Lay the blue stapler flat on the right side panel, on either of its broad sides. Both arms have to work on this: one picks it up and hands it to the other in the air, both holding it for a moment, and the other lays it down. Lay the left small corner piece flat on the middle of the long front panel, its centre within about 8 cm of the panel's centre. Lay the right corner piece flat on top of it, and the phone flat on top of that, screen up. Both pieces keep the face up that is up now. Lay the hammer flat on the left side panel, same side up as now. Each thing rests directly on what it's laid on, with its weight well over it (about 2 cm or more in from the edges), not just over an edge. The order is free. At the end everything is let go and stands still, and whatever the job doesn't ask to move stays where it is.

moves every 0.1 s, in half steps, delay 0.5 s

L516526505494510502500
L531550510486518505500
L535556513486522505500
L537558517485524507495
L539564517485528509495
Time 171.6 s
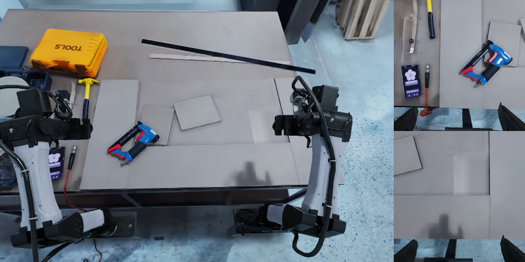C562 R577675343497589545600502502092 L398672339495587549600504502092

L537560515485526509500
L535562515483526509500
L537562517485528511500
L535558515485528509500
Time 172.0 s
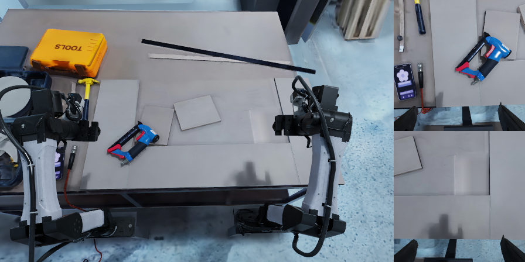C562 R577675343497589545600502502092 L402679340499590544600503496092

L537562513485528509495
L539564517485530509495
L535558515485528509500
L537562515483528509500
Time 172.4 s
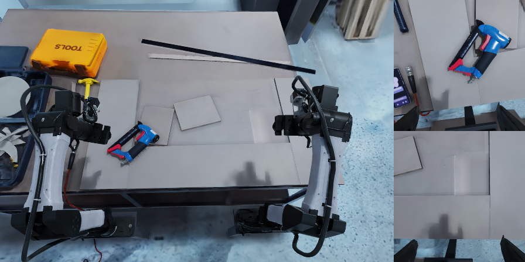C562 R577675343497589545600502502092 L408689342502594535598505483088

L539564515483530509500
L537560513485528507500
L537564513485530507495
L537560515485528507495
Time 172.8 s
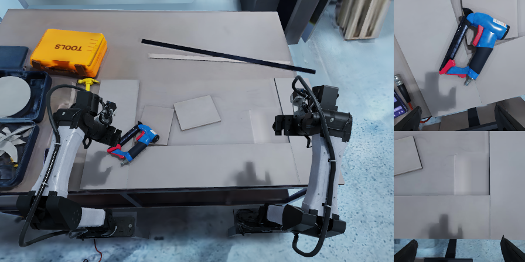C562 R577675343497589545600502502092 L416701345503597525594505467083

L537560513485528507500
L523540510492520505500
L519530510494518506500
L517526509496518504500
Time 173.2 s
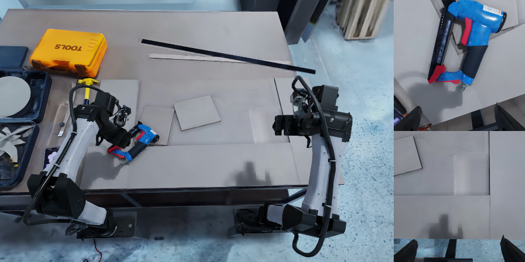C562 R577675343497589545600502502092 L422712347503599514589504455082

L521530512494518504500
L519524512496516504500
L517518511498514502500
L515512515500512502500
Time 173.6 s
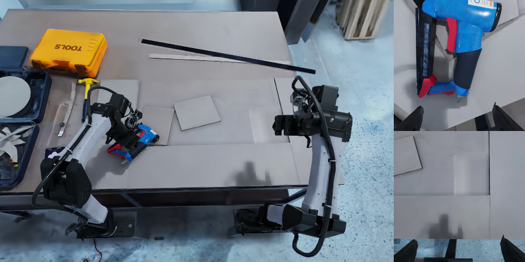C562 R577675343497589545600502502092 L427720348502600506584502446079

L515510515500512502500
L515510515500512502500
L517506517502512500500
L515500519504510500500
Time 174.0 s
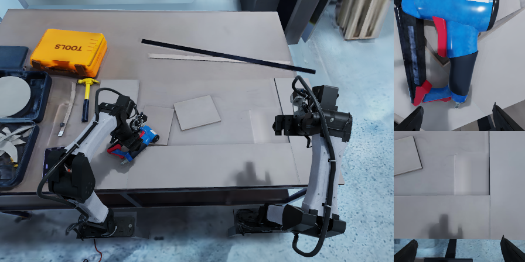C562 R577675343497589545600502502092 L429726348500600501580500440079

L512496521506508500500
L510492521506508500500
L509492519506506500500
L507492519506506498500
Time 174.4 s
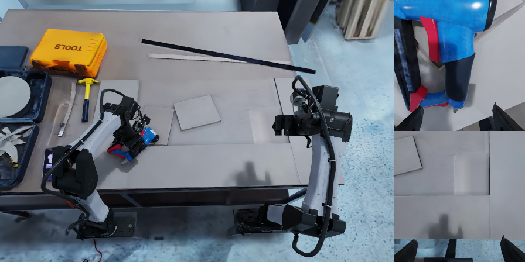C562 R577675343497589545600502502092 L430729348499600497578499438079

L507492517506506498500
L507494515506506500500
L505496508
L502498504
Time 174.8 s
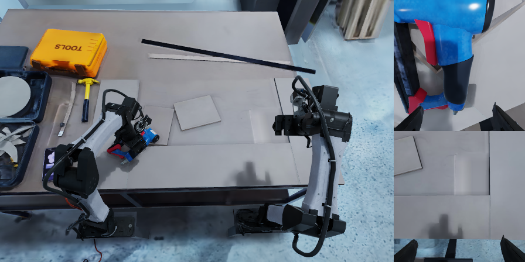C562 R577675343497589545600502502092 L431730348499600496577499437079

hold
hold
hold
L494522500
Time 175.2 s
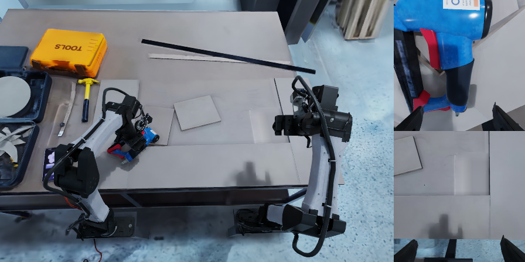C562 R577675343497589545600502502092 L432729350499600499576500435079

L490546497500500500500
L483562485
L480568470488502501500
L482558475490500501500
L486548479492500501500
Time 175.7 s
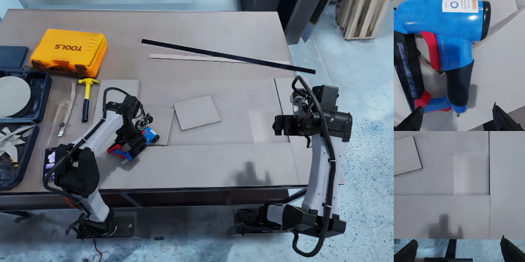C562 R577675343497589545600502502092 L432729351499600501575501434079

L488544479492500501500
L488544477492498501500
L488544477492498501500
L488542477492498501500
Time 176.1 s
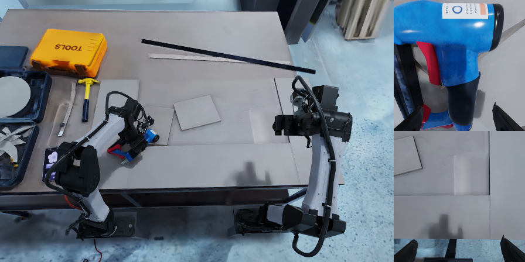C562 R577675343497589545600502502092 L432736352499600503574502433079

L488532477492498501500
L488522477492498501500
L490516479492498501460
L489514481492496501460
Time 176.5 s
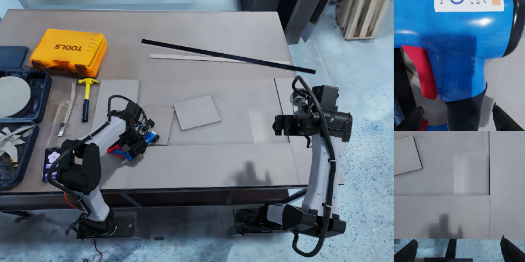C562 R577675343497589545600502502092 L432742352499600503573503432079

L489514481494496502460
L487514485494496504460
L487514485494496504460
L487514485494496504460
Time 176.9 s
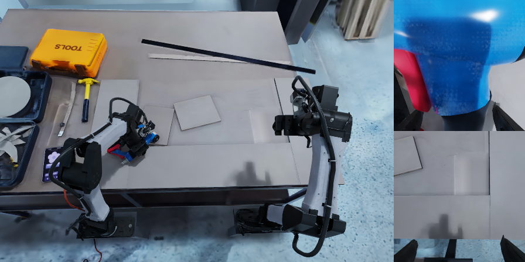C562 R577675343497589545600502502092 L431744352499600502573502432068

R472510502495496516500 L487480485494496504490
R444518504492492531500 L487446485494496504490
R419526506488488545500 L495420492
R405528507488486553500 L507400509506498500490
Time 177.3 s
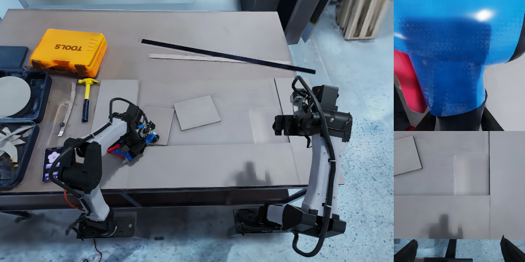C562 R577675343497589545600502502092 L432745351500600502573501432048

R399528504485484557495 L534392533512490479490
R395526504485484559495 L551386544511482461490
R395524504485484561500 L575392544506474444490
R395522506487486561500 L587404537499470436490
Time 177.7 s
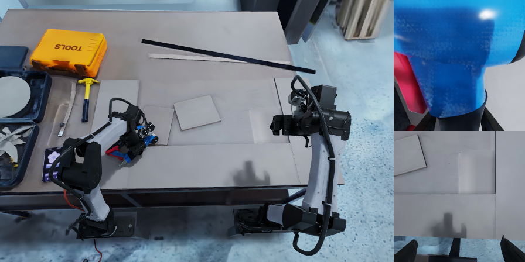C562 R574677343491590543600509503092 L431743348498600495574498432049

R397518508487486561500 L596416528493470431490
R395516504487486561500 L605416522490468425490
R395516504485486561495 L611406523490468421490
R398514500485484561495 L615398523490468419490
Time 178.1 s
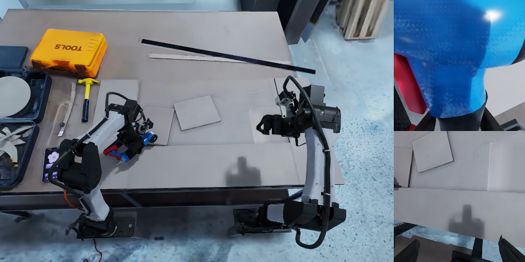C562 R561682344466587534594534507088 L433733347505599488575489435048

R398512500483484563500 L617390523488468417490
R400512498483484563500 L619386521487468413490
R400510494481484563500 L621380524487468411490
R402508490477484562500 L621376518485468407490
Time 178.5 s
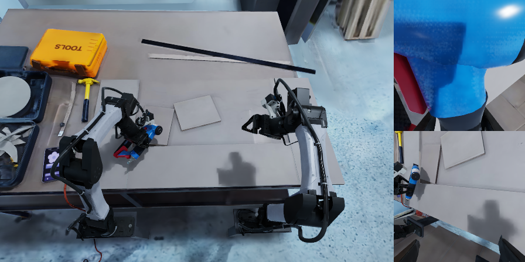C562 R547688345441577527581558509086 L443728349532593482578464449048

R405508488475484562495 L616376501477470406490
R407508487473484562495 L615366487471474405490
R409508483467484562500 L614346479470478401490
R414512477459482559500 L611322471470482399490
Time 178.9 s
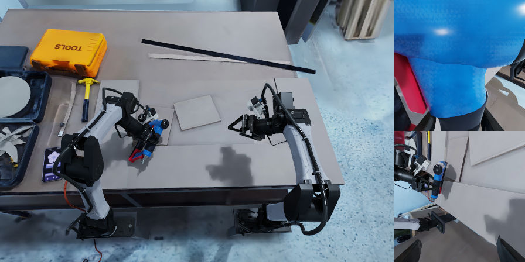C562 R532693347421559518561578511083 L455724352559579483572439466048

R416518469447478556500 L604314454462492401490
R420530466436476551500 L591324435447502406490
R451538464426478528500 L563356433449512430490
R476538474425486510500 L541386437455518454490
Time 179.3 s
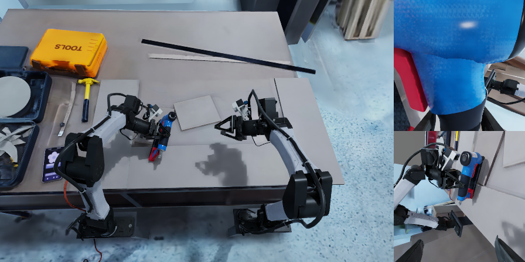C562 R519696350408538513539591515079 L466725358580560493558421480049

R491522483446492502500 L522432450456520478490
R495504488472494500500 L506458468471516492490
R497504490486494501500 L503448484497510492490
R495506490494494500500 L505438488513510491490
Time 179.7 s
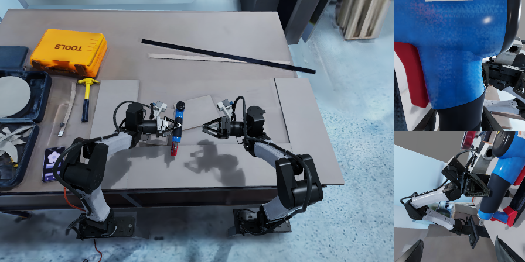C562 R505695351400504505505596529079 L481713363597522512523404484048

R497506490496496500500 L505434488519508491490
R497508492 L503438488519508491490
R498506494 L503442492519506493490
R498504498 L502446494519504493490
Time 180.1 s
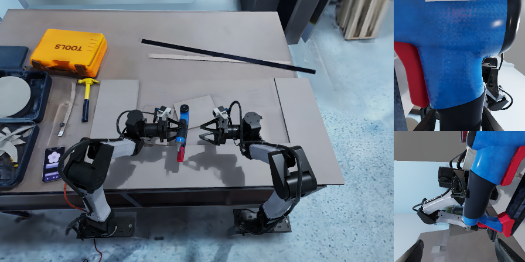C562 R502699349400500500500600499079 L486707357600507506506401509048

L504456498516502495490
L504470504510500497490
L504488504
L502500504
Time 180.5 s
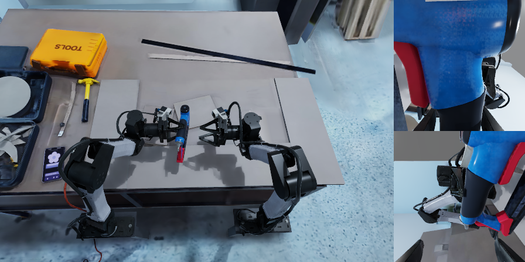C562 R502699348400500498500600496079 L486706356600505503505401510048

L502504504
L500504504
L500504504
L500504504
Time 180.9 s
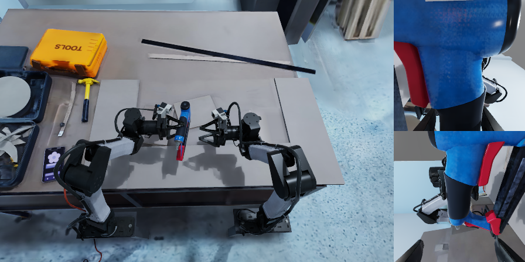C562 R501700348400500498500600496079 L486699355600502501502400503048

L500504504
L500504502
L500504502
L500504502
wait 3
R474498500
R450500500
R454498504
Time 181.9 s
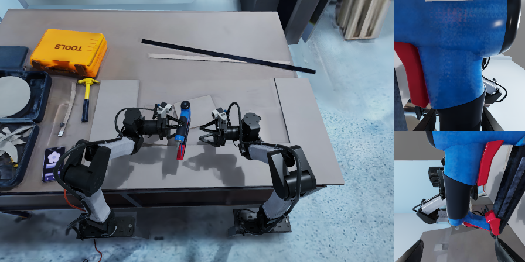C562 R501700348400500498500600497079 L486699355600502501502400503048

R459492517
R460482523506508502500
R458478523506506502500
R462478523506506502500
R468478524504506502500
R474480522504506502500
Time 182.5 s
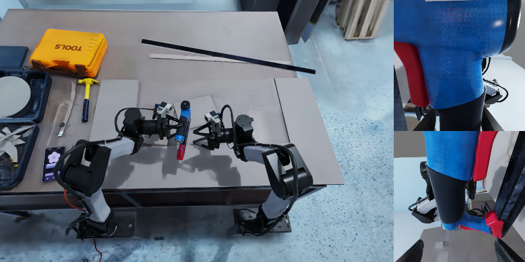C562 R495702345400501494501600494079 L486699355600502502502400503048

R478482520504506502500
R480482521502506502500
R478480520502506502500
R478480520504506502500
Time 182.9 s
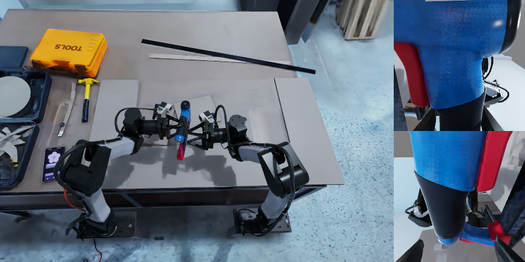C562 R489702345400501494501600495079 L486699355600502502502400503048

R480480519504506502500
R488482519502506502460
R492480519502504502460
R495488518498504500460
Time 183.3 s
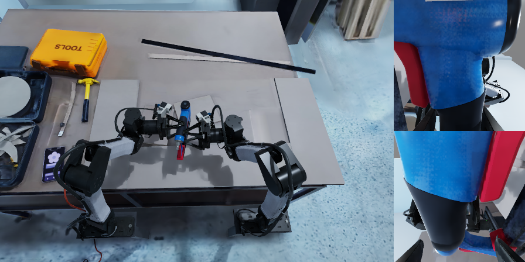C562 R486703345400501495501600495079 L486699355600502502502400503048

R497500514492504497460 L502496498
R497498514492504497460 L502496498
R497498512492504499460 L502496498
R499500510492504499490 L502498496
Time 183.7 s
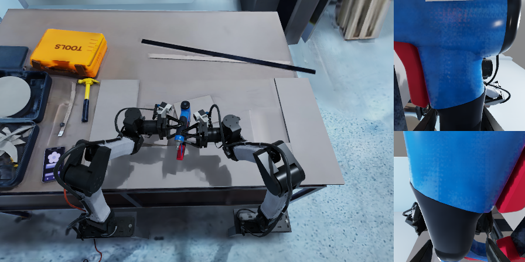C562 R483701346400500495500600499052 L486700355600503502503400504048

R499500510492504499490 L504498496
R499500510494504500490 L504498496
R499500510494504500490 L504498496
R499500508494504500490 L504500496
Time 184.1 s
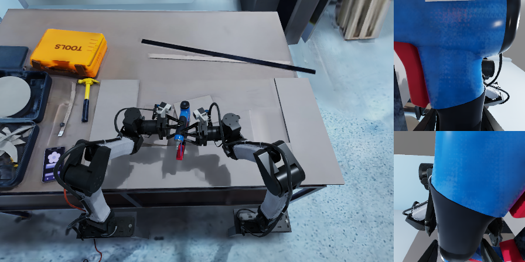C562 R483700346400500495500600501046 L486700356600503502503400505048

R499500508496504500490 L504500496
R499500508496504500490 L504500496
R499500508496504500490 L504500496
R499502508496504500490 L504500496
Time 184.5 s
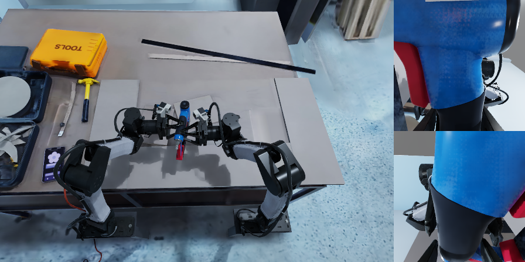C562 R483700347400500495500600500046 L485699356600503503503400506048

R499502508 L502500496
R500502506 L502500496
R500500506 L502500496
R500502506 L502500496
R500500506 L502500496
R500502506 L502500496
R500500506 L502500496
R500502504 L502500496
R500502504 L502500496
L502500496
L502500494
R500496502 L502500496504502500540
R500488502 L502500494504502500540
R500488498 L500502494498504502530
R501472486526492506490 L494506498482502503500
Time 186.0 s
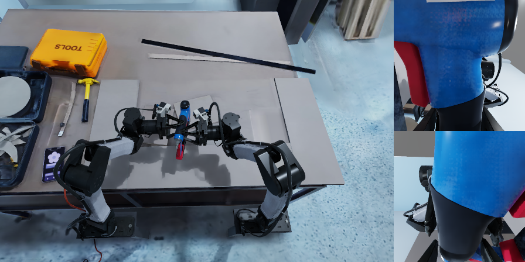C562 R483700347400500496500600500046 L485699356600503504502400506048

R501470482534490505490 L494502500478502500500
R502470480538488505490 L492500499478502500500
R502470480540488505490 L494500500478502500500
R502468480540488507490 L494500500482502501500
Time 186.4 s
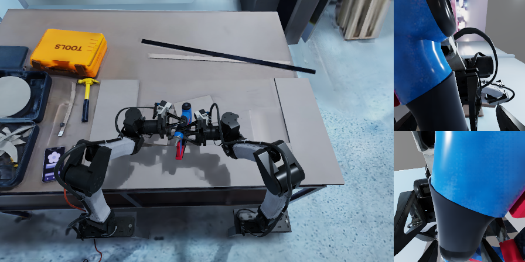C562 R483702349400503501503599484046 L487699356600502504502400494088

R502468480540488507490 L494500502484500499500
R502470480540488507490 L494500506488498499500
R501472482536490505490 L493506509490496501500
R501476486532492505490 L495510512492494501500
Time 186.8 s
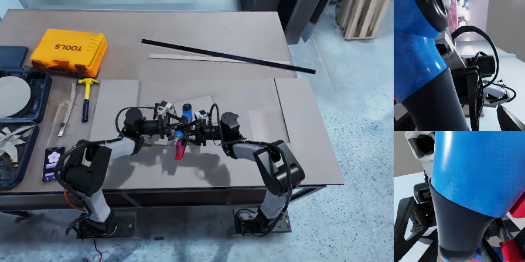C562 R483703350400504502503598479046 L487699356600503503503400495089

R501476488528494504490 L495510512496494502500
R501478490524496504490 L495512512496494502500
R503478492520496504490 L497512512498494502500
R502480494516498503490 L499512510496494502500
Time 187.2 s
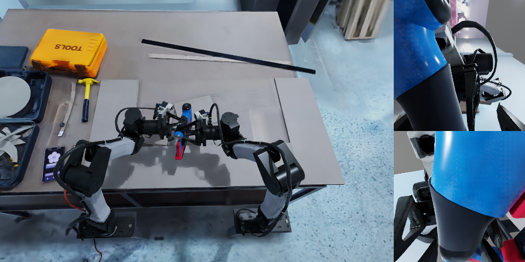C562 R483702350400503501503598482046 L487698354600502500502400499089

R502480494510498503490 L499512508496494502500
R502480496508500503490 L500514506
R502482498 L500514504
R502482498 L498514502
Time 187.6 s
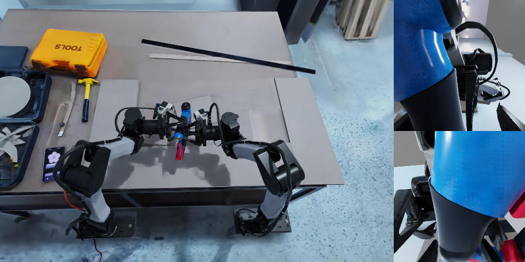C562 R483702349400503499503599490046 L487697354600502499502400500089

R502484500 L498514500
R500490500 L500514498
L498512498
L498512498
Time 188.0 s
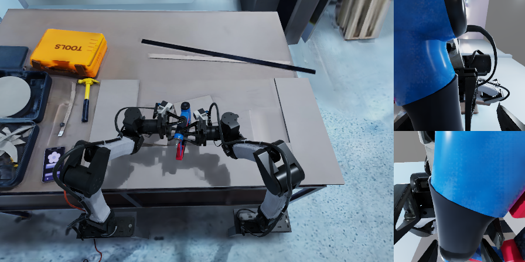C562 R483702348400502497503600494046 L487697355600501501501400500089

L498512498
L500512498
L500512498
L500510498
